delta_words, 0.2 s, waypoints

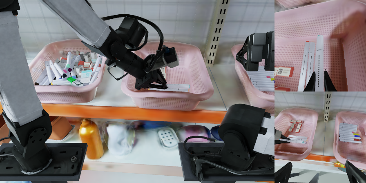R 258 191 352, -2 54 84, 100 1 2, 92. L 78 361 487, 75 65 10, -6 22 -97, 13. Camera 425, -1 62 78, 100 2 0

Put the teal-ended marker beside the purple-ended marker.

R right 0 tipaway 0 open 1 L right 9 down 30 near 6 cw 3 tipleft 2 close 13
